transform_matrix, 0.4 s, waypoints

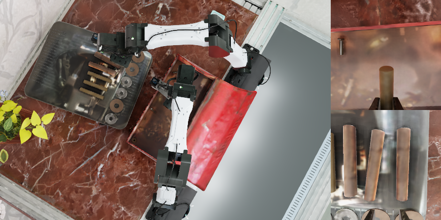R 416 -75 159, 33 8 -94, 18 -98 -3, 27. L 166 -44 77, 16 2 -99, -5 -100 -3, 14. Camera 102 123 1292, 6 -10 -99, -86 -51 0
right matrix: 0.928 0.175 0.329 0.416 0.156 -0.984 0.084 -0.075 0.338 -0.026 -0.941 0.159; gripper: 0.027
left matrix: 0.986 -0.053 0.160 0.166 -0.056 -0.998 0.017 -0.044 0.159 -0.026 -0.987 0.077; gripper: 0.014

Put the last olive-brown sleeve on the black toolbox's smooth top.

right matrix: 0.786 0.170 0.594 0.383 0.126 -0.985 0.116 -0.187 0.605 -0.016 -0.796 0.191; gripper: 0.026
left matrix: 0.985 0.041 0.169 0.307 0.040 -0.999 0.008 0.043 0.169 -0.001 -0.986 0.138; gripper: 0.000
